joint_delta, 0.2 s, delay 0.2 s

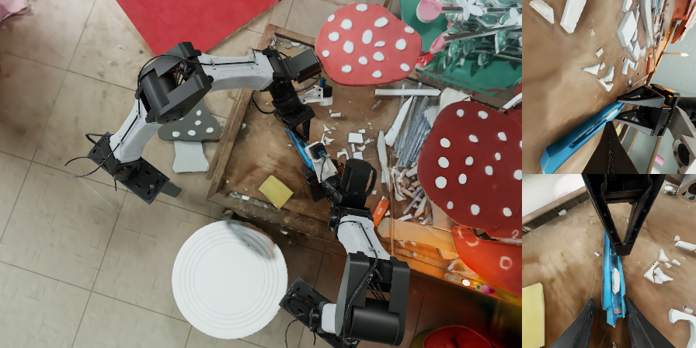R joints 27 102 36 13 -28 -28, 289 -70 14, 27 66 -70, 91 -41 -5, 43. L joints -28 129 88 -38 49 -17, 334 -11 38, -24 -72 -65, -17 -62 76, 0. Camera 72 -66 1010, 12 9 -99, 60 -80 0

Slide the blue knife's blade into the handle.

R499456510467502505501 L537393422426505562500
